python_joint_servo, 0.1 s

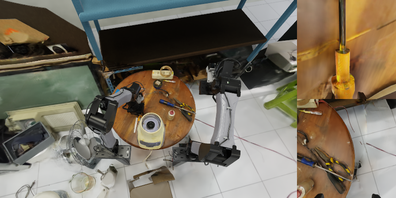R joints -11 74 88 -74 -5 -9, 289 -268 278, 49 0 -87, 0 -100 0, 51. L joints -21 98 55 -46 22 -13, 238 78 21, -13 -33 -93, -12 -93 35, 25. Camera -138 6 958, 46 2 -89, 3 -100 -1
right.servo_j([-0.196, 1.284, 1.529, -1.295, -0.079, -0.165])
right.gripper.move(0.051)
left.servo_j([-0.366, 1.718, 0.959, -0.803, 0.380, -0.221])
left.gripper.move(0.025)

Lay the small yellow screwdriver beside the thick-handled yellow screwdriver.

right.gripper.move(0.052)
left.servo_j([-0.306, 1.690, 1.021, -0.933, 0.375, -0.139])
left.gripper.move(0.005)
